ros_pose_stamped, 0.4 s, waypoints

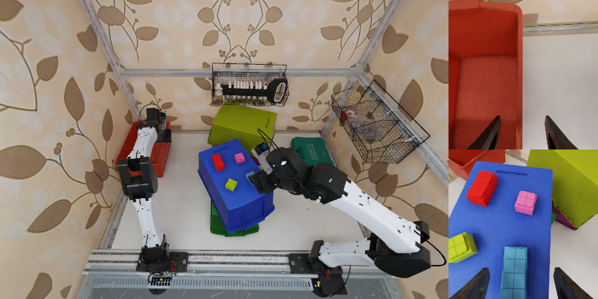R 216 -63 330, 60 41 -69, 58 -82 1, 69. L 550 381 159, 57 8 -82, 1 -100 -9, 48. Camera -146 47 888, 65 2 -76, 1 -100 -1
right_pose: {position: {x: 0.2162, y: -0.0629, z: 0.3301}, orientation: {x: -0.875, y: -0.280, z: -0.378, w: 0.116}}
right_gripper: {position: 0.0686}
left_pose: {position: {x: 0.5495, y: 0.3812, z: 0.1590}, orientation: {x: -0.954, y: 0.010, z: -0.298, w: 0.043}}
left_gripper: {position: 0.0480}

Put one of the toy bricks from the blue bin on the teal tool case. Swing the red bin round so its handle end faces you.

right_pose: {position: {x: 0.2101, y: -0.0570, z: 0.3301}, orientation: {x: -0.883, y: -0.271, z: -0.367, w: 0.107}}
right_gripper: {position: 0.0677}
left_pose: {position: {x: 0.5495, y: 0.3832, z: 0.1570}, orientation: {x: -0.955, y: 0.011, z: -0.294, w: 0.046}}
left_gripper: {position: 0.0472}
